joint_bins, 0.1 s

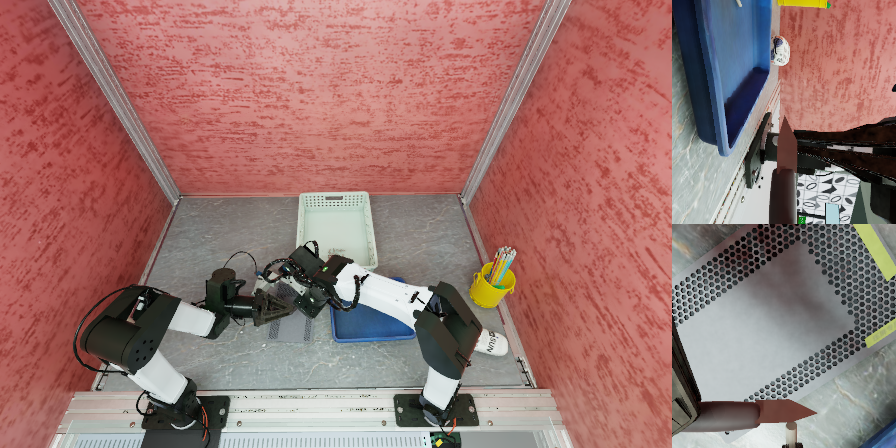R joints 53 100 77 -48 -1 -1, 237 12 104, 18 28 -94, 81 -59 -2, 3. L joints -18 96 21 48 72 -66, 220 66 102, -3 -99 -14, 2 -14 99, 10. Camera -133 -58 888, 64 -1 -77, -1 -100 0

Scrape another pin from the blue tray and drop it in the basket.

124 127 128 128 127 127 0 128 129 129 128 130 128 0
